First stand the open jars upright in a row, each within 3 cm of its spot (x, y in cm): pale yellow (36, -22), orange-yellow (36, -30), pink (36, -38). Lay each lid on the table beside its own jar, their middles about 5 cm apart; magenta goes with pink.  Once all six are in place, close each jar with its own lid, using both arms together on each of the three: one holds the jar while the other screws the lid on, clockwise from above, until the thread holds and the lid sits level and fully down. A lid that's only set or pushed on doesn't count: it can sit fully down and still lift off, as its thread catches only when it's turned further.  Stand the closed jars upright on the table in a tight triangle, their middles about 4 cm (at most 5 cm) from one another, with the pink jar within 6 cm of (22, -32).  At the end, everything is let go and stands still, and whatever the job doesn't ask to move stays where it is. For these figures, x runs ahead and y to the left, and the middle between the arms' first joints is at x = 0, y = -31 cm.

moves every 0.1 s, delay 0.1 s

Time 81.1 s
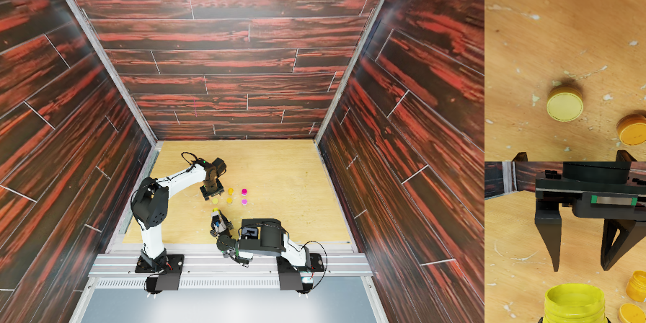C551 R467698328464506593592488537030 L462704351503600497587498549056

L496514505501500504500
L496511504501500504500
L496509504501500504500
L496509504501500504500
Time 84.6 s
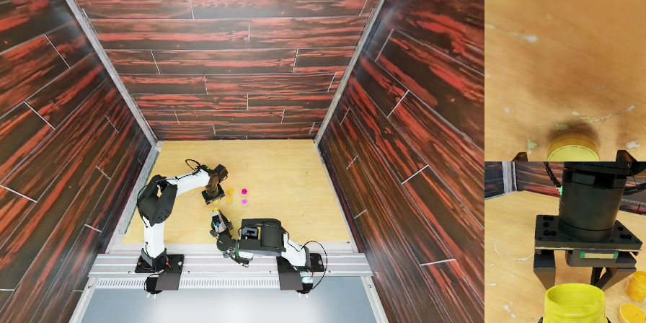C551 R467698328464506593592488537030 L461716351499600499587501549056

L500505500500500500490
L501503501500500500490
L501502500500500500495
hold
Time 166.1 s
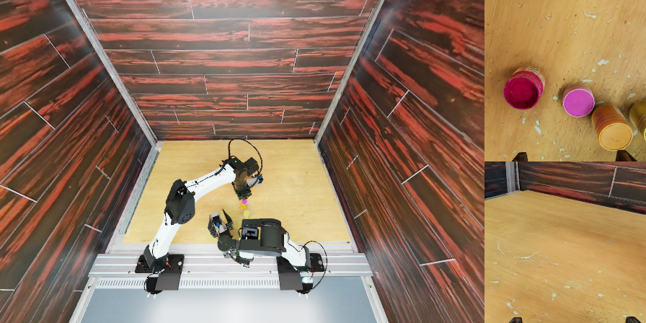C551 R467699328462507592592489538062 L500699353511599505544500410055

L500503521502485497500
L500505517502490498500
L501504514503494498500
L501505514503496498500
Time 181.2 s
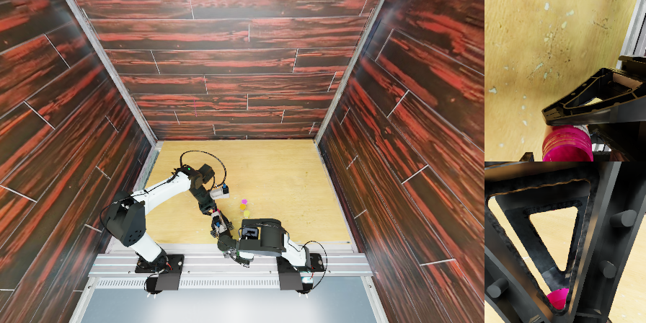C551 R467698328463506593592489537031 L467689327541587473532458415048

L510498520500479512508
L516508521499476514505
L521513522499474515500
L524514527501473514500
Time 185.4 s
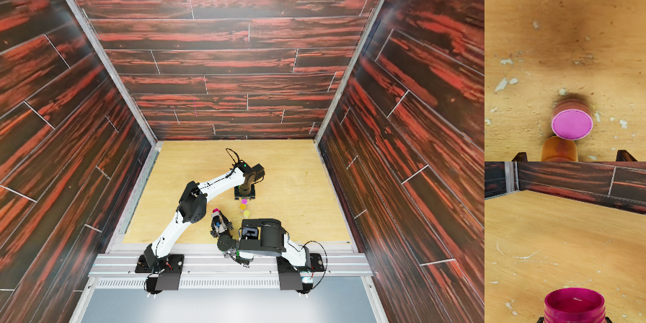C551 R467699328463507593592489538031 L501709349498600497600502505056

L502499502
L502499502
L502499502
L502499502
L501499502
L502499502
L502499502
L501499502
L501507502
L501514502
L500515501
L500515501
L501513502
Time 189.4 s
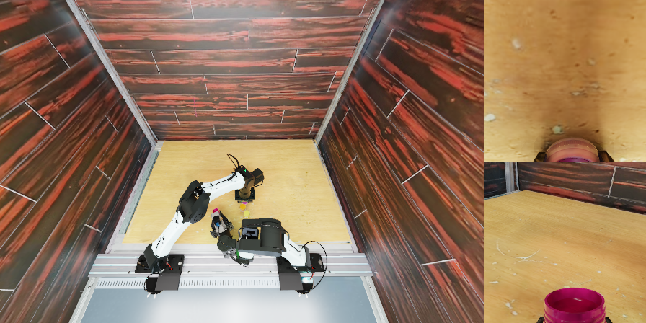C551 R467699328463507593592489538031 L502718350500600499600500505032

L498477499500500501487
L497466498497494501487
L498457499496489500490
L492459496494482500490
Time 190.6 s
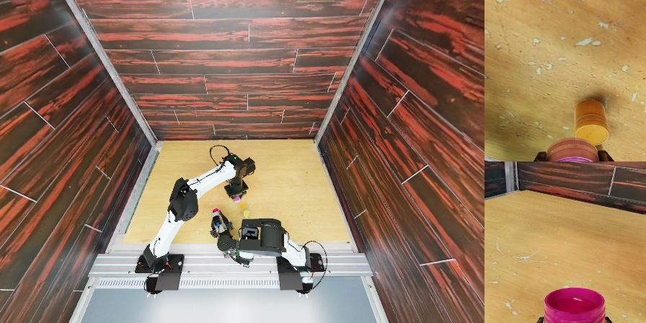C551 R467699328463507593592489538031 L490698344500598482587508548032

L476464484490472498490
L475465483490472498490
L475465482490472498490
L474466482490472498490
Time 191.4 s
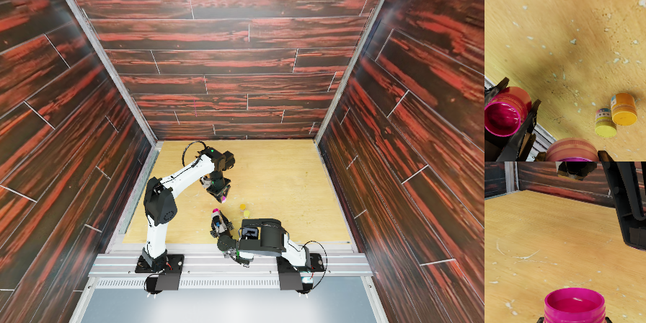C551 R467699328463507593592489538031 L472685337512594469549521585032

L485482486493481497490
L487485486493483497490
L487486486494484497490
L490486491496486497490
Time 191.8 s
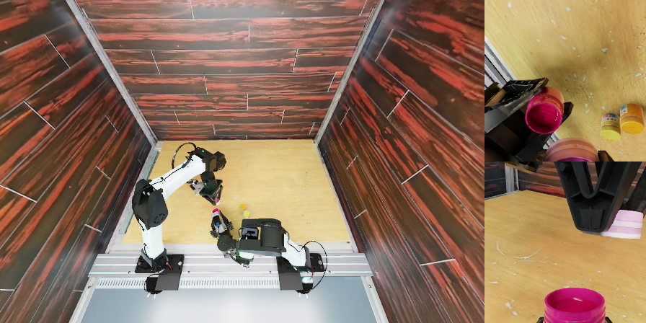C551 R467699328463507593592489538031 L467684334516592465536527589032

L495489492498489496490
L499493493498491496490
L500496493498493496490
L502496494499493496490
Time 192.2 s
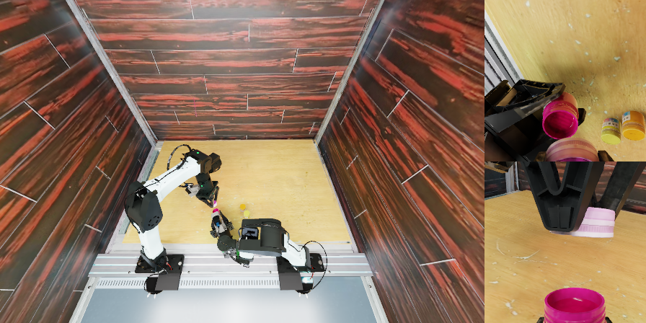C551 R467699328463507593592489538031 L465684331519591464528530591032

L501496495499494496490
L502493496500494496490
L502491497500495496490
L502489498500496496490
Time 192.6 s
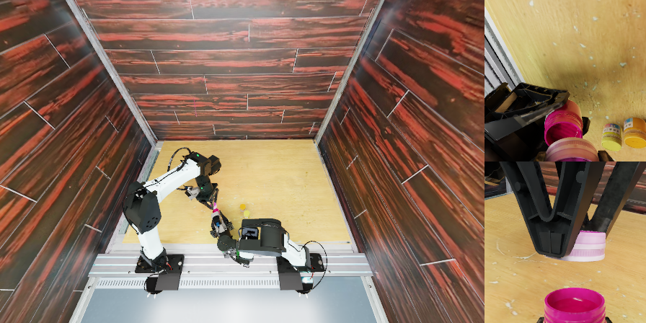C551 R467699328463507593592489538031 L465686330520591464525531592032

L502489498500497496490
L502488498500497496490
L501488498500497496490
L501488497500497496490
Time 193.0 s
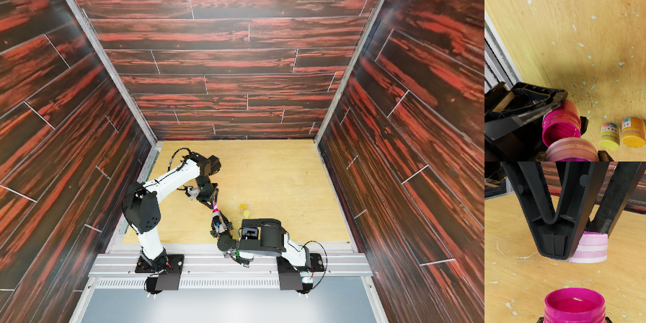C551 R467699328463507593592489538031 L465686331520591465525530592032

L501488497500498496490
L501489497499498497490
L501489497499498497490
L501489497499498497490
L501489497499497497490
L501489497499498497490
L501489497499498497490
L501489497499498497490
L501489497499498497490
L501489497499498497490
L500489497500498497490
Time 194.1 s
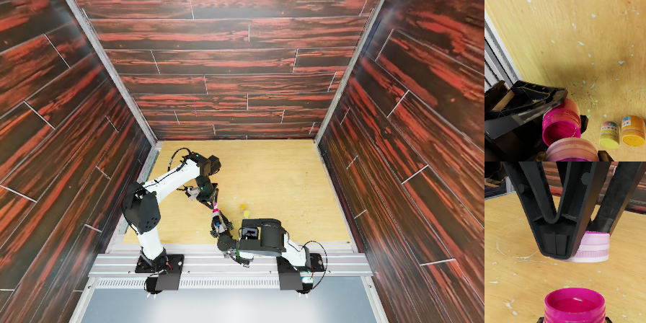C551 R467699328463507593592489538031 L465686330521591464525530592032

L500490498500498498490
L499493499
L499496499
L500497500
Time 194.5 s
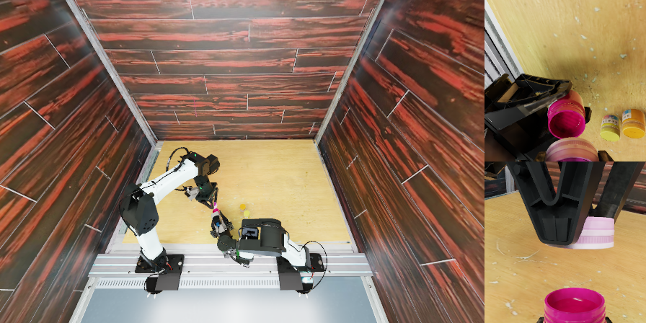C551 R467699328463507593592489538031 L465684330523591465524530592032

L500497500
L501503497
L502508494
L502513492
L504514492
L505511495500500498490
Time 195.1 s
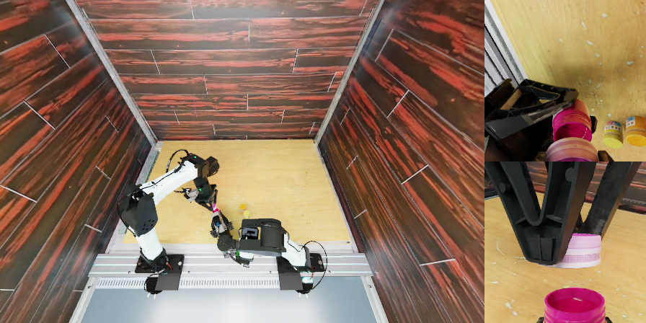C551 R467699328463507593592489538031 L464686328523590464522531592032

L507509497
L507508498
L506508497
L506508496
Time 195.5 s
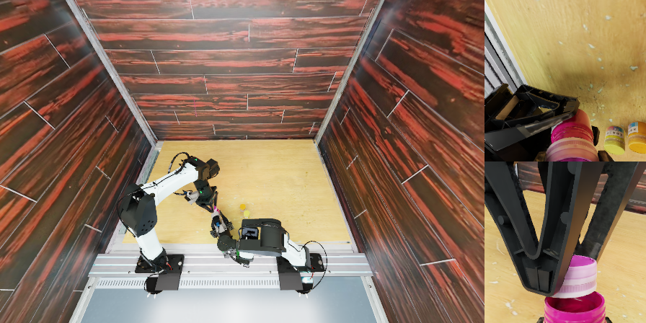C551 R467699328463507593592489538031 L465689327524590464522532592032

L506509497
L506510498502501500490
L504509498
L502508498505514496490
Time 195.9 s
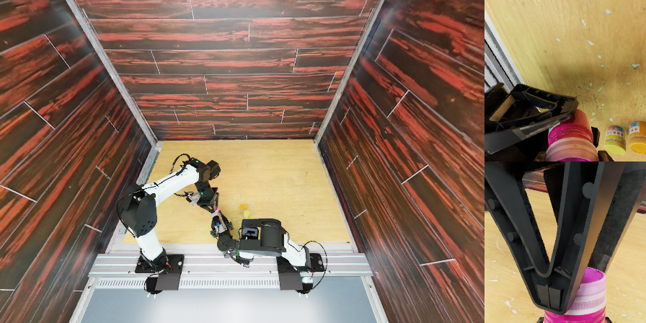C551 R467699328463507592592488538031 L466691327525590464523531592032

L500506499509527491490
L500504500512539486490
L500504500514546484490
L500503500511535488490
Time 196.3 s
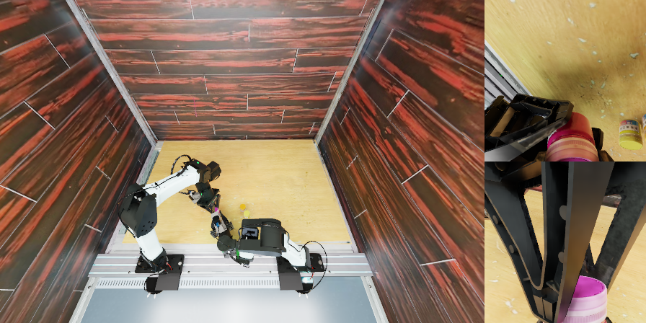C551 R467699328463507592592488538031 L467692327525590464549520585032

L500503500508523493490
L500503500505513497490
L500503500504508499490
L500503500503506500490
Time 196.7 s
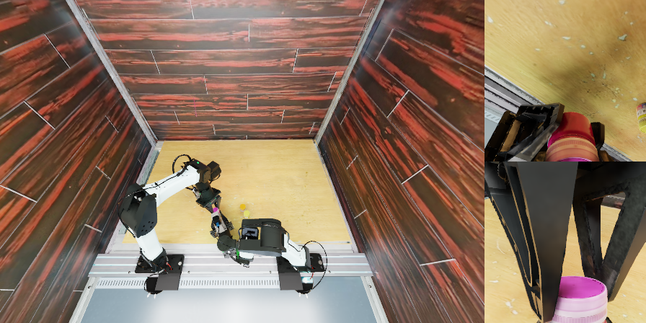C551 R467699328463507592592488538031 L467692327525590464564513576032

L500503500503504500490
L500503500502504500490
L500503500502503500490
L499503500502503500490
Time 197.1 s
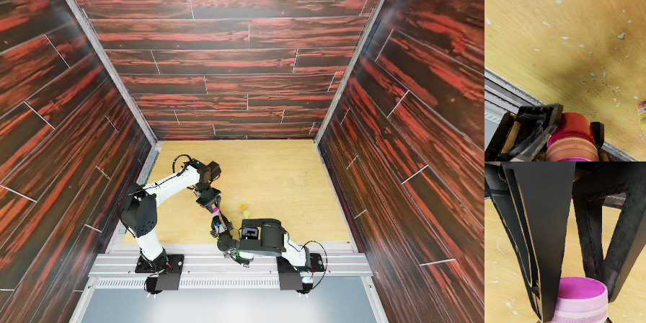C551 R467699328463507592592488538031 L467692327526590464565512575032

L499503500502503501490
L499503500502503501490
L499503500502503501490
L499503500502503501490
R499494501501500503490 L500507498502503501490
R498490502501501504490 L502510497
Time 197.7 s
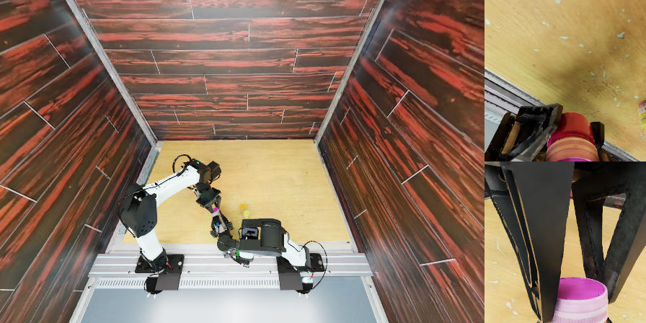C551 R467698328463506592592489538031 L467692326525590464566512574032

R497488503501501505490 L502511497
R497489502501501505490 L501510498506518494490
R496489501501500505490 L501509498510534489490
R495488501501500505490 L501509498513548484490
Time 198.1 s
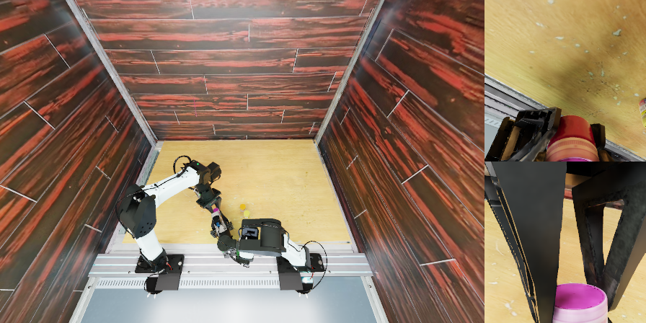C551 R467698328463506593592489537031 L467692326526590465571506570032

R495487501501500506490 L501509498515556482490
R495487501501500506490 L501508498516560480490
R495487501501500506490 L501508498516562479490
R495487501501499506490 L501508498517562479490
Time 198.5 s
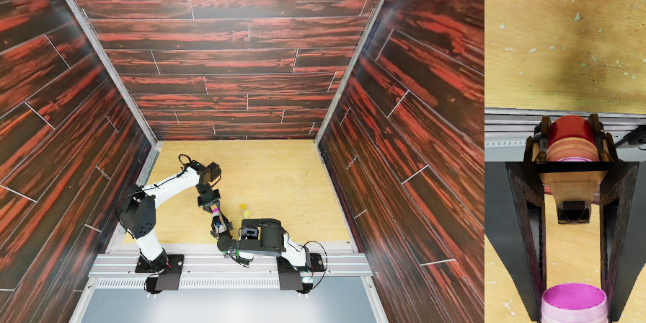C551 R467699328464507593592488537031 L467692326526590466596480521032

R495487501501499506490 L501508498517562479490
R495487500501499506490 L501508498517563479490
R495487500501499506490 L501508498517564479490
R495487501501499507490 L501508498518566478490
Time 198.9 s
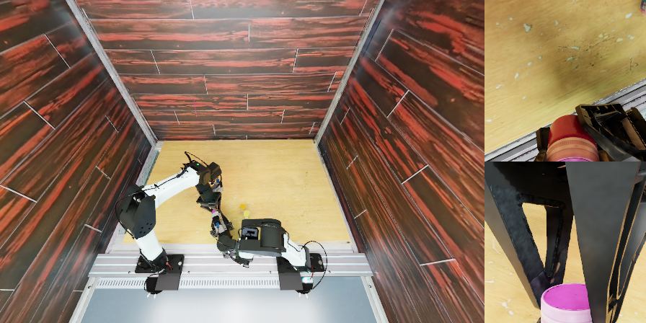C551 R467699328464507593592487536031 L468692326526590466589464472032

R494487501500498508490 L501508498518567478490
R494488501500498508490 L500508498519569477490
R492488500499497510490 L498509498520573477490
R492488499499496510490 L498509498521575476490
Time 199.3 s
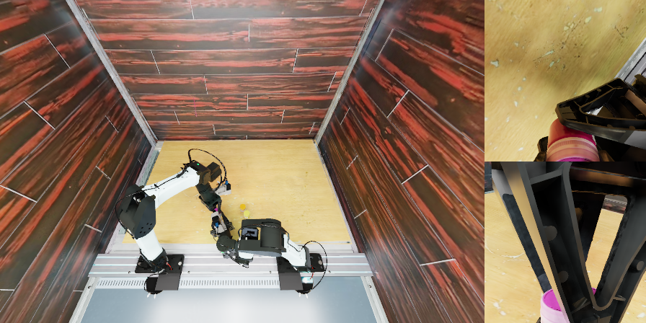C551 R468698328468506594593483533032 L469692326529589465549455425032

R491488499499496511490 L497509498522576476490
R491488499499495511490 L497510499523577476490
R491488499499495511490 L496510500524578476490
R491488498499495511490 L496511501519561482490
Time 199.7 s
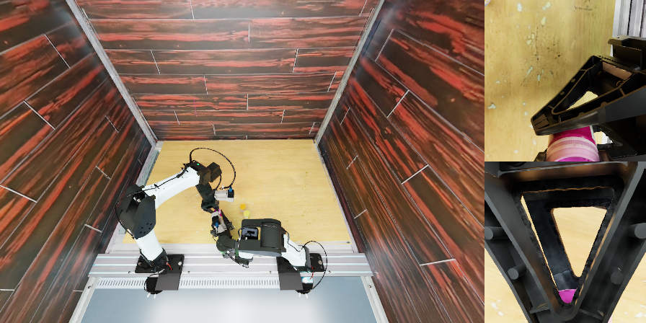C551 R469698329468506595593483533031 L469692325529589464498463407032

R490488498499495511490 L495510502515544489490
R491491498499495510490 L495509503509526496490
R492494497498495508490 L494507504506514500490
R492496497498495507490 L494505505503506503490
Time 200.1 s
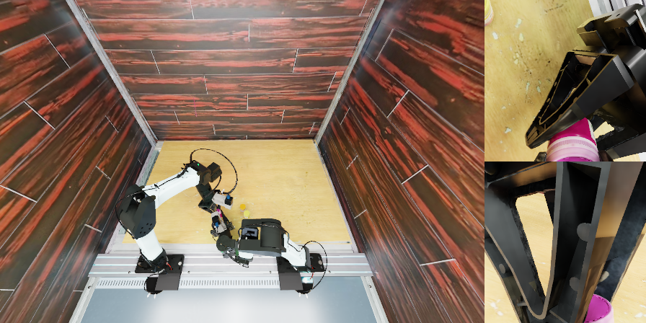C551 R469698329468506595593483533030 L469692325529588464466474410031

R493499497498495505490 L493504505502502505490
R493499497498495505490 L494504505502502505490
R494499497498496505490 L494504505502503504490
R495499497498496504490 L495504506503503503490
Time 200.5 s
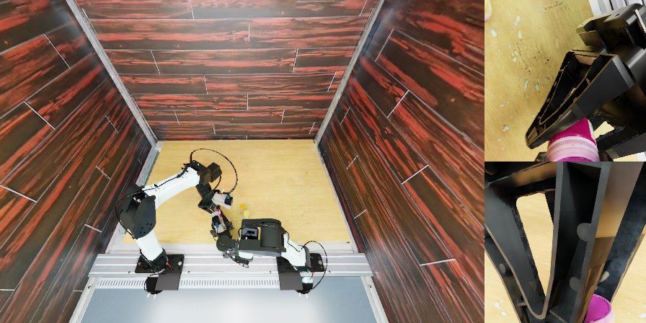C551 R468698328467506594593484534030 L469691325528589463468473409031

R496500498499497503490 L496504506503503503490
R496500498499497503490 L496504506503504503490
R496499498499497503490 L496504506503504503490
R496500498499497503490 L496504506503504503490
R496500498499497503490 L496504506503504503490
R497500498499497503490 L496504506503504502490
R497500498499497503490 L497505506503504502490
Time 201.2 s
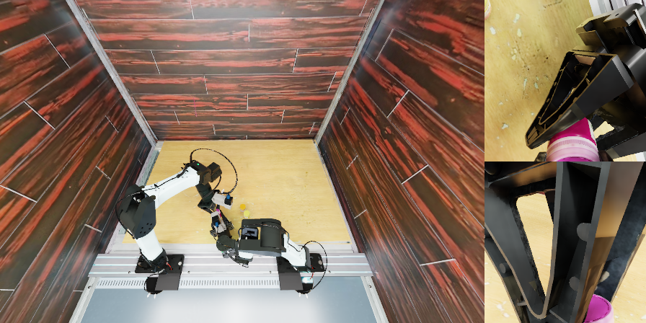C551 R468698328466506594593485534030 L468691325528589463468473409031

R497501498499497502490 L497505506503504502490
R497501498499497502490 L497505506503504502490
R497501498499497502490 L497505506503504502490
R497501498499497502490 L497505506503504502490
R498501498499497502490 L497505506503504502490
R498501498499498502490 L497505505503503501490
R498501498499498502490 L497505504503503501490
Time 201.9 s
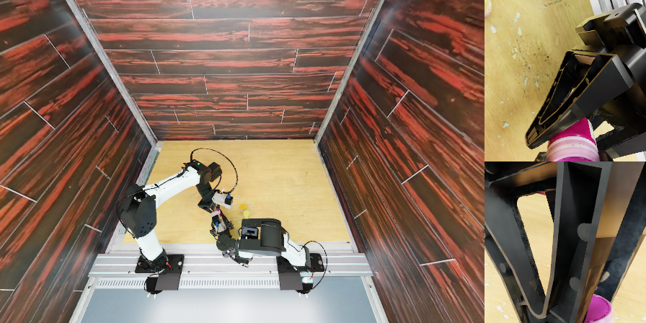C551 R468698329466506594593485534030 L468691325527589463468472409031

R498501498499498502490 L497505504503503501490
R498501498499498502490 L497505503503503501490
R498501498499498502490 L497505503503503501490
R498501498499498502490 L497505503503503501490
R498501498499498502490 L497505504503503501490
R498501498499498502490 L497505503503503501490
R498501498 L498505503503503501490
R499501498 L498504503503503501490
L498504504503503501490
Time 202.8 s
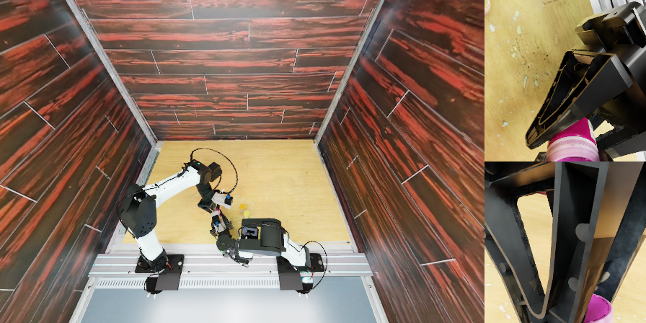C551 R467698329465506594593487535030 L468691325526589463468472410031

R502507498499499497490 L496497507502499501490
R503512498499499494490 L495491509501497502490
R503513498499499493490 L496489509501497502490
R505516498499500491490 L496488509502497502490
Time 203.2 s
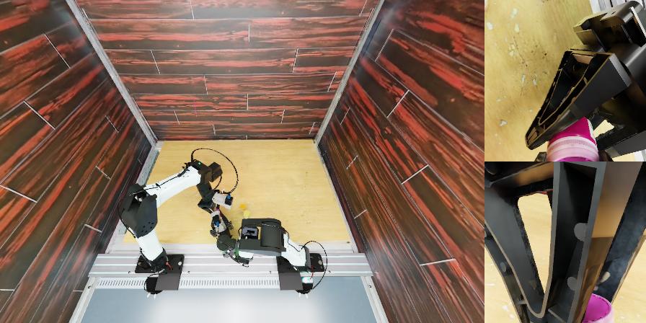C551 R467698329464506593592489537030 L468691325524589462469470410031

R507521496499500488490 L495487509502497501490
R507522496499500487490 L495488508502498500490
R508523496499500486490 L496488509503498499490
R508520496499501487490 L497490508503498499490
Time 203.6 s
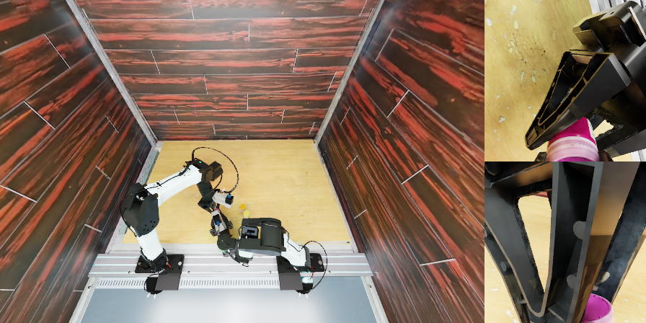C551 R466697329463506593592491537030 L468691325523589462469469410031

R507518497500501488490 L497491508503498499490
R506515497500501489490 L497492508503498499490
R505512498500501491490 L498493507503498499490
R505509498500501492490 L498494507503498499490
R505509498500501492490 L498494507503498499490
R505509498500501492490 L498494507503498499490
R505509498500501492490 L498494507503498498490
R505509498500501492490 L498494507503498498490
R505509498500501492490 L498494507503498499490
R505509498500501492490 L498494507503498499490
R505509498500501492490 L498494507503498499490
R505509498500501492490 L498494507503498499490
R505509498500501492490 L498494507503498498490
R505509498500501492490 L498494507503498499490
R505509498500501492490 L498494507503498499490
R505509498500501492490 L498494507503498499490
R505509498500501492490 L498494507503498499490
R505509498500501492490 L498494507503498499490
R504506499500501494533 L498494507503498499490
R503502499501502496533 L498494507503498499490
R502501500501502496521 L501493504501496498490
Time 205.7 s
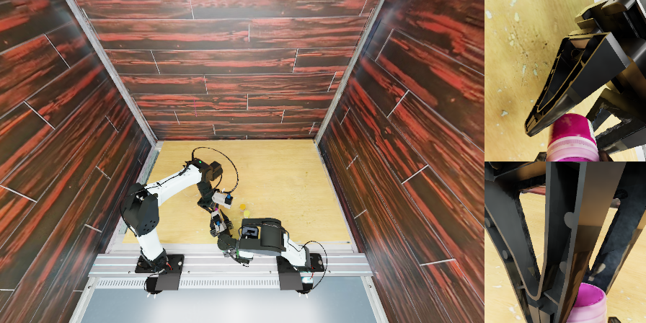C551 R467699328461507592591491539062 L465691328519592465468472409031

R501497503502503498500 L507492497498495496490
R501497504502503497500 L506494505498494496490
R501497504502503497500 L502496515499492497490
R501497504502503497500 L498498525500485500490
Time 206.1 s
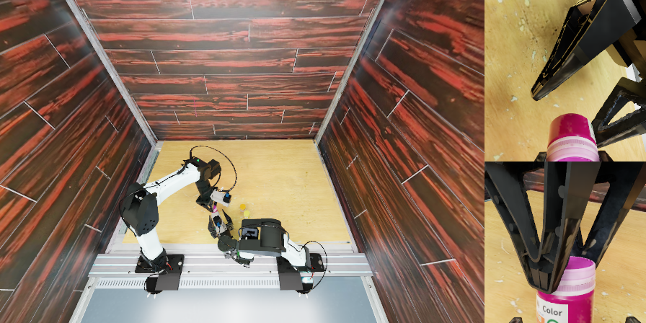C551 R466699327461507592591491540062 L464690331520593469470476408031

R501497504502503497500 L496503529500480504490
R501497504502503497500 L502509529500477507490
R501497504502503498500 L509511529501475508490
R501497504501503498500 L523512521502473508490
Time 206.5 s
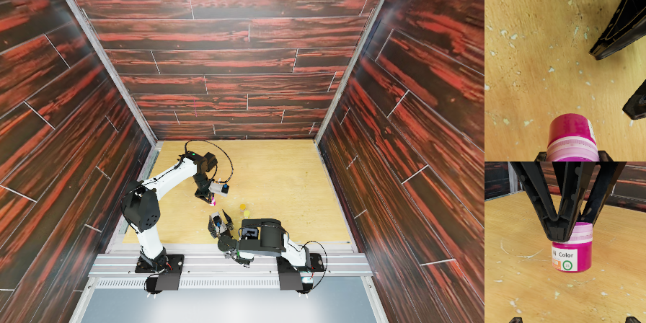C551 R467699327461507592591490539062 L461690341518596477484480403031

R501498503 L534512512502471508490
R501499502 L543512502502470507490
R501498502 L550511496502470507490
R500498502 L548511490503469507490
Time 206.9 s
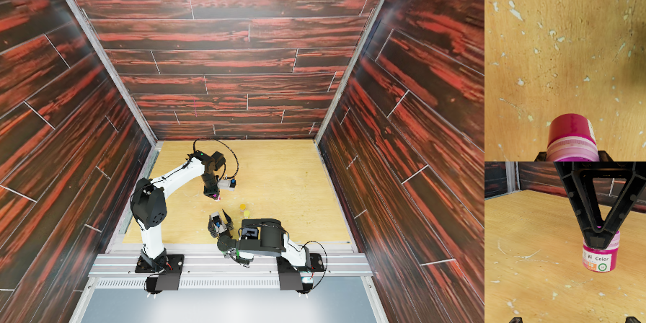C551 R467699328462507592592489538062 L468693346511599488506487401031

R500498502 L545512487503467508490
R500497502 L539512478504467508490
R500497502 L536512473504467508490
R500498502 L531512468502472505490
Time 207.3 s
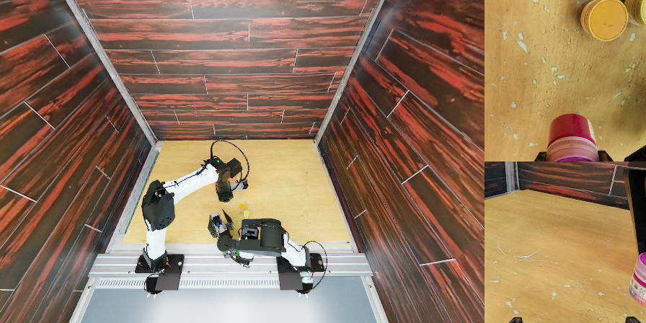C551 R467699328463507592592489538062 L481695341501600499532498405031

R500497502 L529513466500477503490
R500497502 L524516470499483501490
R500497502 L521519473497487500490
R500497502 L517526479496490499490
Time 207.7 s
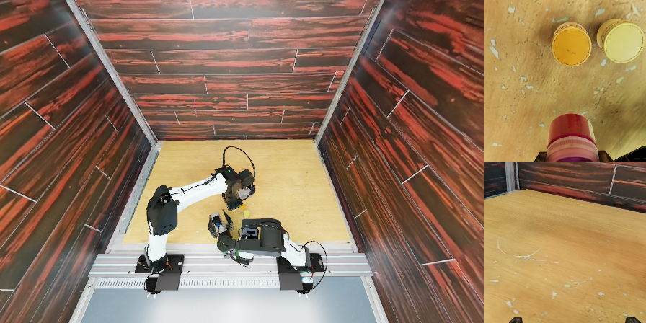C551 R467699328463507592592489538062 L487695334499600502543503410031

R500497502 L514533483495492499490
R500497502 L512535487495493499490
R500497502 L512533490496494499490
R500497501 L513528491496495499490
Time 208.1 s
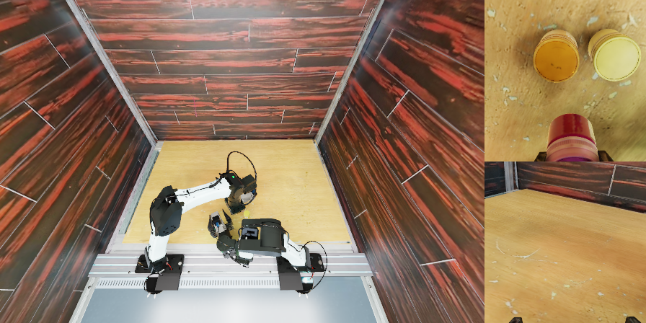C551 R467699328463507593592488537062 L489701332498600502546503412031

R500498500 L511521490496496498490
R500497500 L511519489496496498490
R500497500 L511518489496496499490
R500497500 L511520489495496499490
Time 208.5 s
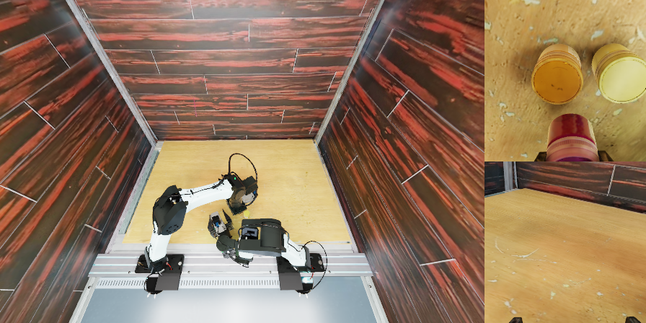C551 R467699328463507593592488537062 L491705333499600503547504412031

R499497500 L510521489495496499490
R500497500 L511519490495496499490
R500498500 L511516490496496498490
L510514489495496498490
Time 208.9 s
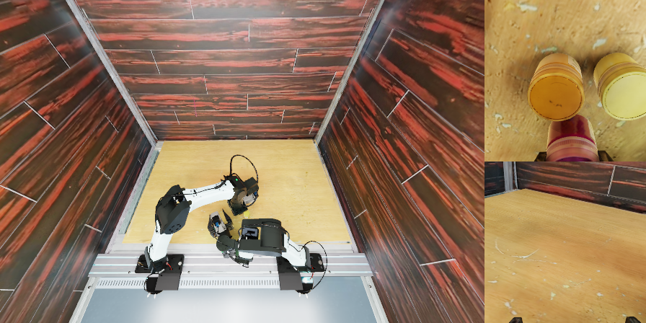C551 R467699328463507593592488537062 L492708333497600503547504412031

L510511489496496498490
L509510488496496498490
L508510488495496498490
L508510488495496498490
L508510487495496499490
L508510487495496499490
L508510487495496499490
L508509488495496498490
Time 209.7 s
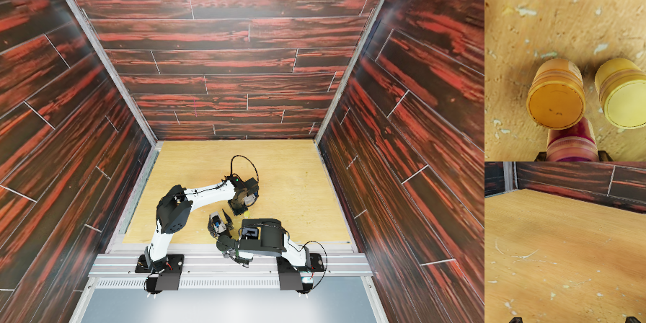C551 R467699328463507593592488537062 L492709334498600503547504412031

L508509488495496498490
L507507489496497498490
L507506490496497498490
L506506490496497498490
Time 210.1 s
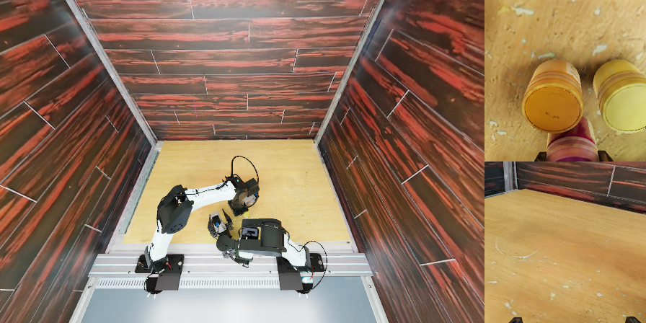C551 R467699328463507593592488537062 L492709333497600503548504412031

L506506490496497498490
L506506490496497498490
L506506490496497499490
L506506490496497499490
L505506492497498499490
L504504494497498499490
L504504494498498499490
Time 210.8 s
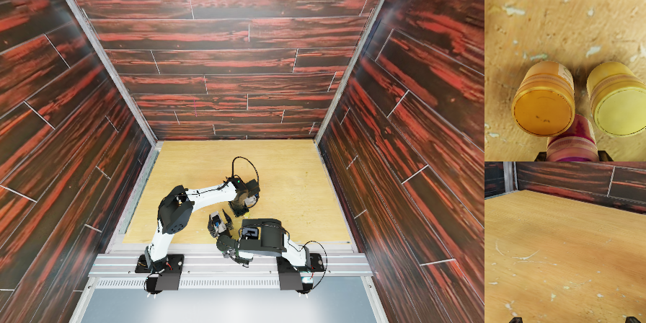C551 R467698328463507593592488537062 L493710332497600502549503413031

L504504494497498499490
L504504494497498499490
L504504495498499499490
L504503495498499499490
L504503495498499499490
L503503495498499499490
L504503495498499499490
L503503495498499499490
L503503495498499499490
L504504495498499499490
L504504495498499499490
L504504495498499499490
L504504495498499499490
L504504495498499499490
L504503495
L502502496
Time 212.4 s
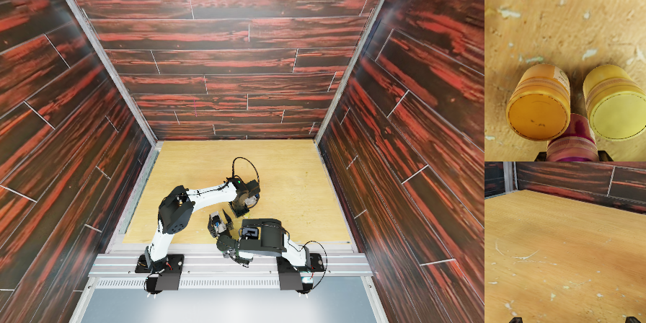C551 R467698328463507593592488537062 L494711331498600501549502413031

L501501498
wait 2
L500504499499499500490
L500507499
L499506499
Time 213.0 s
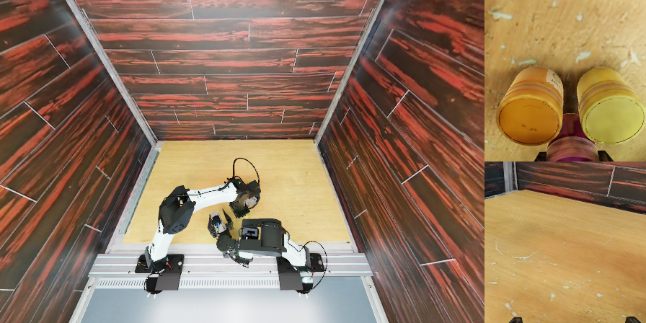C551 R467698328463507593592488537062 L494711331499600500550501413031

L499504499
L497503499498500500515
L497503499498500500515
L497503499499500500511
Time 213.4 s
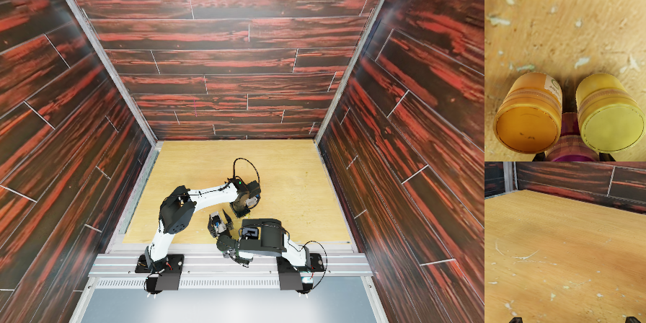C551 R467698328463507593592488537062 L495712331500600500550500413044

L496503499
L496494499
L495485499
L495470500
